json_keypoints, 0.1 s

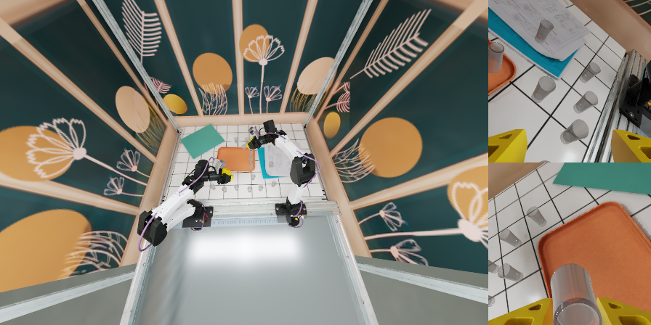R 387 -43 214, 13 85 -52, 86 -35 -36, 25. L 183 74 189, 24 -90 -37, -77 -41 50, 51. Camera -167 -11 946, 49 0 -87, -3 -100 -2
{"right": {"points": [371.7, -144.6, 276.1, 368.0, -35.1, 222.3, 406.8, -50.9, 206.1]}, "left": {"points": [155.0, 181.9, 233.5, 156.1, 59.7, 206.4, 210.6, 88.7, 171.1]}}

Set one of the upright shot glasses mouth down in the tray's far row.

{"right": {"points": [391.1, -140.0, 268.2, 389.8, -50.0, 187.4, 417.5, -60.9, 180.6]}, "left": {"points": [135.3, 172.3, 225.0, 137.8, 60.4, 168.8, 194.7, 97.1, 144.2]}}
